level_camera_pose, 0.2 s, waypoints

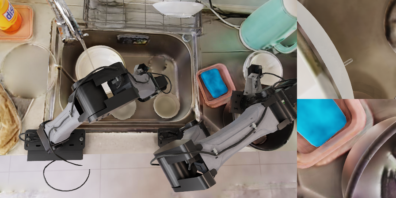R 383 680 122, 18 95 25, 98 -14 -16, 48. L -16 903 225, -47 80 37, 65 60 -48, 11. Camera 1049, 12 98 18, 99 -12 0
R596670281518595525598486484048 L496726306453580537565560452011

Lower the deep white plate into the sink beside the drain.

R596670281517595525598487484048 L493736315445576535564565458000
